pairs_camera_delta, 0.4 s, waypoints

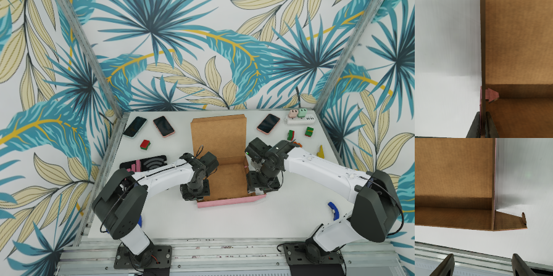R 191 200 786, -12 65 75, 99 1 15, 60. L -41 243 829, 3 62 78, 99 -10 5, 5. Camera 859, -2 -62 -78

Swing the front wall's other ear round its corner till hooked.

R: position x=+16 y=+3 z=+17 rotation rx=-0.3 ry=+32.5 rz=+27.9 grip=+11 | L: position x=-4 y=+5 z=+3 rotation rx=-0.5 ry=-1.6 rz=-1.2 grip=-5
